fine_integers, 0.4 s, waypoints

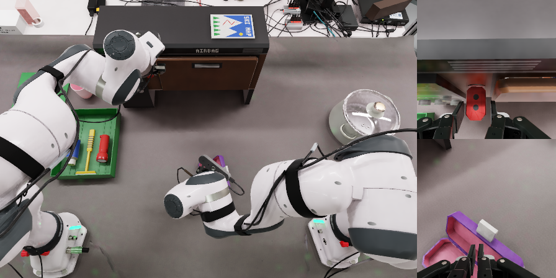R 194 -75 88, 45 -42 -79, -65 -76 4, 8. L 524 176 302, 47 0 -88, 0 -100 0, 40. Camera -57 0 1049, 39 -4 -92, -3 -100 3
19427,-7480,8840,25896,-9331,8678,823,52384,17644,30168,30484,80,7590,3955

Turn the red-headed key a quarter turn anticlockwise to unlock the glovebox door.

20045,-7638,9338,26109,-9359,9063,802,52671,17738,29723,30527,83,7466,4030
